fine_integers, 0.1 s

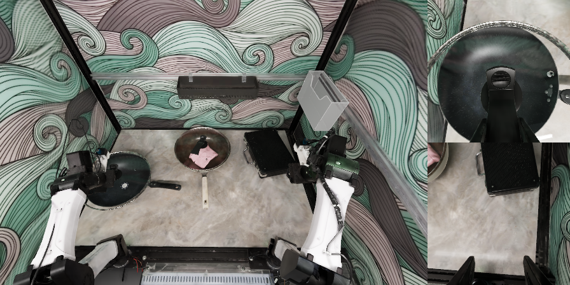R 229 -366 296, 49 4 -87, 7 -100 0, 54. L 262 377 210, 58 12 -80, 7 -99 -10, 31. Camera -128 -71 880, 65 1 -76, 1 -100 -1
22888,-36605,29561,-30162,-1115,-7928,5359,26190,37669,21016,-28764,-586,-9335,3128

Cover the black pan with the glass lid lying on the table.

22903,-36601,29554,-30176,-1116,-7920,5450,29013,38481,19376,-29462,128,-10282,0
